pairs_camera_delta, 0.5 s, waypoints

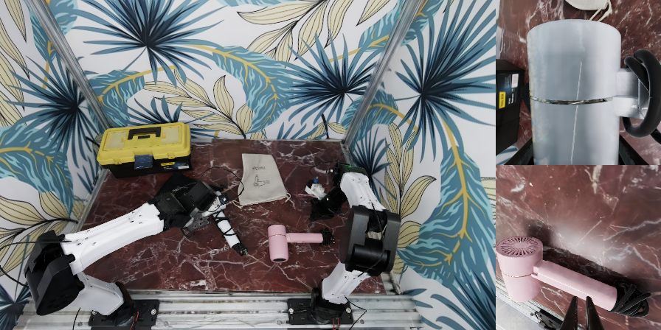R 234 193 868, -36 65 67, 90 4 44, 5. L -167 152 822, 0 10 100, 39 92 -9, 65. Camera 886, 2 -62 -78

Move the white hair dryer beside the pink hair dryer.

R: position x=+3 y=+28 z=+45 rotation rx=-5.3 ry=+8.9 rz=+8.3 grip=-5 | L: position x=-15 y=+42 z=-32 rotation rx=+4.9 ry=-17.4 rz=-25.9 grip=-41
